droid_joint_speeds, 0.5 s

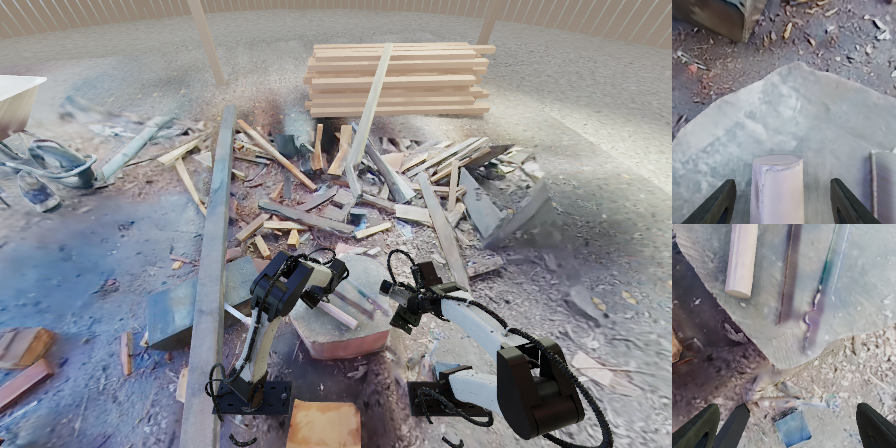R joints 14 73 37 -37 -18 -44, 228 -161 346, 20 36 -91, 87 -49 0, 93. L joints -33 128 68 -30 -29 -88, 346 144 218, 26 40 -88, 82 -57 -2, 65. Camera -107 22 1157, 66 2 -75, 1 -100 -2

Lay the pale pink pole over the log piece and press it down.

[0.00, 0.00, 0.00, 0.00, 0.00, 0.00, 0.00, 0.00, 0.00, 0.01, -0.01, 0.00, 0.00, 0.73]
